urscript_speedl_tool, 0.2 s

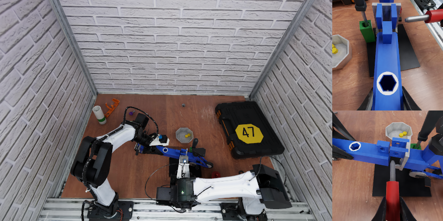R 84 764 254, 4 66 75, 100 0 -6, 17. L -8 793 373, 74 65 -16, -21 0 -98, 34. Camera 891, 1 78 63, 100 -2 0

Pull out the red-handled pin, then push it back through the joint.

speedl(in_tool([0.000, 0.000, 0.000, 0.00, 0.00, 0.00]), a=5) # right
rq_move(255) # right
speedl(in_tool([0.000, 0.000, 0.000, 0.01, -0.03, -0.03]), a=5) # left
rq_move(255) # left
